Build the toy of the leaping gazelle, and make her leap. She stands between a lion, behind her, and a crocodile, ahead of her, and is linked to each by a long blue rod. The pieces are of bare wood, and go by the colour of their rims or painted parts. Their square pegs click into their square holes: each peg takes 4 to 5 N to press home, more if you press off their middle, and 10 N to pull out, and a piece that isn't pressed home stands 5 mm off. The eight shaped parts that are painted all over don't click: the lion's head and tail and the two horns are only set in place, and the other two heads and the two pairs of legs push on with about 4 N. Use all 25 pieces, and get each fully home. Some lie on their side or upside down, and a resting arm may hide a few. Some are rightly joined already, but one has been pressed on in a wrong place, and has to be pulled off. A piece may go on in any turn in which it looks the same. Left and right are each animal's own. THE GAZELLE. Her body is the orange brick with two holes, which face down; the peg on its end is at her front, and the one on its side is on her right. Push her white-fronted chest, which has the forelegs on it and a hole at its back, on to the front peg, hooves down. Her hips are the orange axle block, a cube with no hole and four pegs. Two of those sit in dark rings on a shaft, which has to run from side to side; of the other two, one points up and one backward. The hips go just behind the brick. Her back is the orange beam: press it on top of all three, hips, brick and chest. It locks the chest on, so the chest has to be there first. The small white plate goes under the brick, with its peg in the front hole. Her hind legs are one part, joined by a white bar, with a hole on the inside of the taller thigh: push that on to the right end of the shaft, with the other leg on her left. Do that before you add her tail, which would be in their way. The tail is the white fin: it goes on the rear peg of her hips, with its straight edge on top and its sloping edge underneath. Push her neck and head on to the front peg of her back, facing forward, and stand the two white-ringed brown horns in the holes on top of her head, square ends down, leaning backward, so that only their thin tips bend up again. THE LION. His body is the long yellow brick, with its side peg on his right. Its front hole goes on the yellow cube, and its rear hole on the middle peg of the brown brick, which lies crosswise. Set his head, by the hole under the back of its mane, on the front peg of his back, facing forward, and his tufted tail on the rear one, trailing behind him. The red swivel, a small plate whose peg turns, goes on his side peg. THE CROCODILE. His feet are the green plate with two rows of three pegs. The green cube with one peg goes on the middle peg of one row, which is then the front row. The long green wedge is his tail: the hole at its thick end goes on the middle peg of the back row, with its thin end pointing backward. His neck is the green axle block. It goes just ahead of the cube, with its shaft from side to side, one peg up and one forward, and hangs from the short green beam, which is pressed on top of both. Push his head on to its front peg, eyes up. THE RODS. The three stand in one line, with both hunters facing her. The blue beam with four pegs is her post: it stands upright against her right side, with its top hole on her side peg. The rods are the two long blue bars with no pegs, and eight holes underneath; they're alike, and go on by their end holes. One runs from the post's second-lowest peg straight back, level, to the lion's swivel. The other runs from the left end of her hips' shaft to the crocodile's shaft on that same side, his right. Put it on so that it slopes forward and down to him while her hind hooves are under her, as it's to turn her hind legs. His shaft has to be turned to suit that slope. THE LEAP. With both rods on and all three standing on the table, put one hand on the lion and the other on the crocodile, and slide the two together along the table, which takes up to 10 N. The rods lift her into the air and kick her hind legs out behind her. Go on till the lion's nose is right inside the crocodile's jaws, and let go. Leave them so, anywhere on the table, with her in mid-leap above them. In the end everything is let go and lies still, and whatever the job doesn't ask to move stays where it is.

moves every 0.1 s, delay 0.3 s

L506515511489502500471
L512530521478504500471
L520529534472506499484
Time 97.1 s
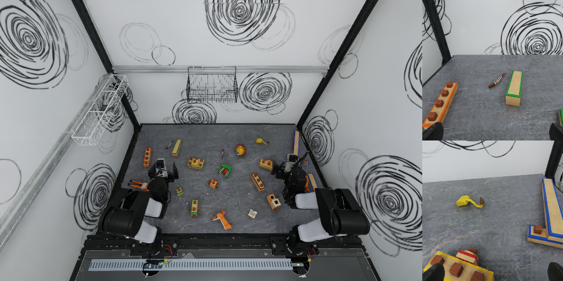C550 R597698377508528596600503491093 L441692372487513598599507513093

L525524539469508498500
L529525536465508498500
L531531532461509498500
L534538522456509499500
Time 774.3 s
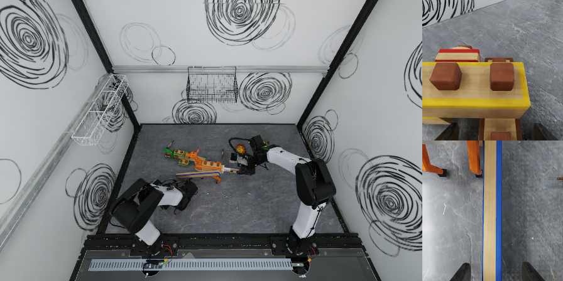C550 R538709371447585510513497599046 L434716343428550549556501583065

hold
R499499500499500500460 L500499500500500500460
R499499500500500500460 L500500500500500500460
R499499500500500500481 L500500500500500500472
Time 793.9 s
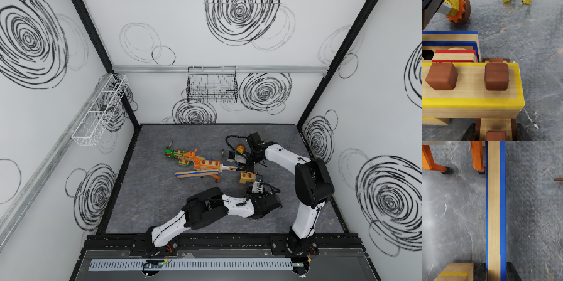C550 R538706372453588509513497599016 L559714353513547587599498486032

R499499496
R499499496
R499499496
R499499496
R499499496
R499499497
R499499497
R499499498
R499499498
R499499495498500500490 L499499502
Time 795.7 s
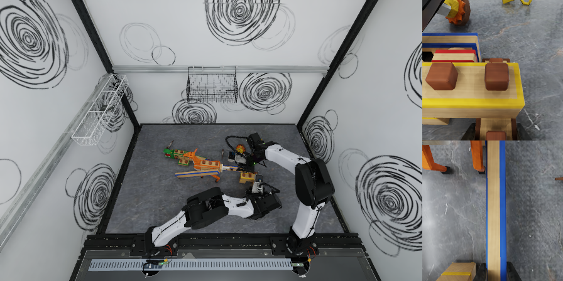C550 R538706371453588509514498599016 L559715353514545588599499485032

R501501482491500499490 L502492501496497499490
R501501483491500499490 L502493502498496498490
R501501483491500499490 L503495503501496498490
R500501483491500500490 L501495504504498497490
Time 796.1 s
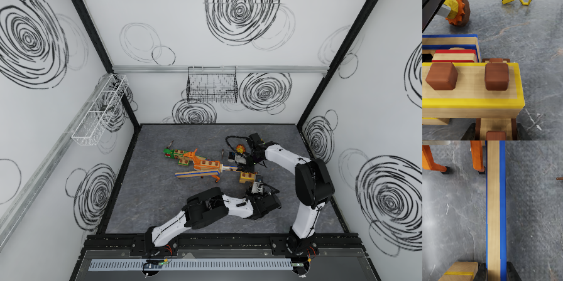C550 R538707371453588508514498599016 L559715353513546588599500485032

R500501483491500500490 L500495504505500497490
R500501483491501500490 L498495504503501497490
R501501483491501499490 L497494504501502498490
R501502483491501499490 L498493504498501499490
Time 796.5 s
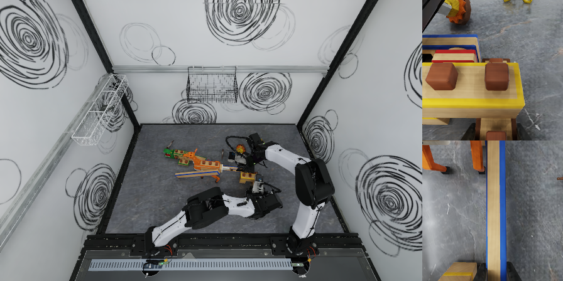C550 R538706371453588509514498599016 L559715353513546588599499486032

R501502482490501499490 L498493503495500499490
R500501486493501499490 L500494501496499499490
R500500489494500500490 L501494500496499499490
R500500492496500500490 L502495499497499499490
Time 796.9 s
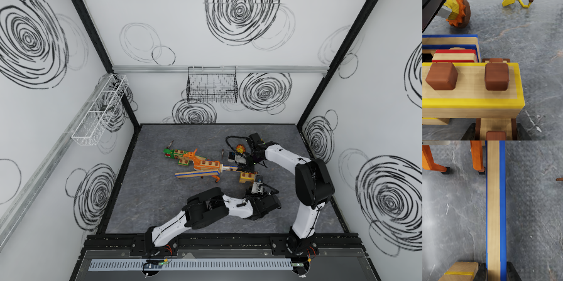C550 R538706371453588509513497599016 L559715354514544589599499485032

R500500494497500500490 L502496499
R500499497498500500490 L502496499
R500498500500500500490 L502497498
R499498501 L502497498
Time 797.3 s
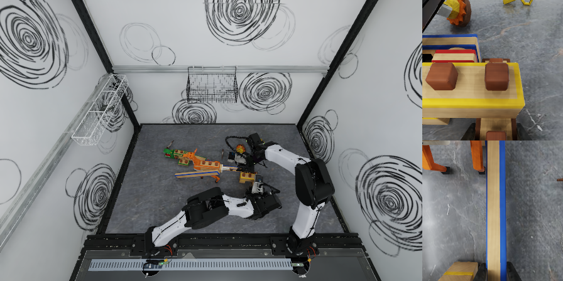C550 R538706371453588508513498599016 L559715353512545588599500486032

R499498501 L502497498
R499498501 L502497498
R499498501 L502497498
R500498501 L502497498
R500498502 L502498499
R500498502 L502498499
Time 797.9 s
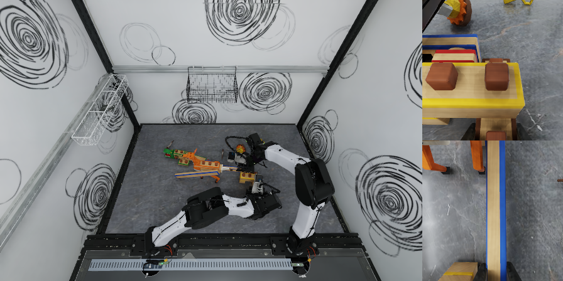C550 R537706371453588508513498599016 L559715353512546588599500487032

R500498502 L502498499
R500498502 L502498499
R500498502 L502498499
R500498502 L502498499
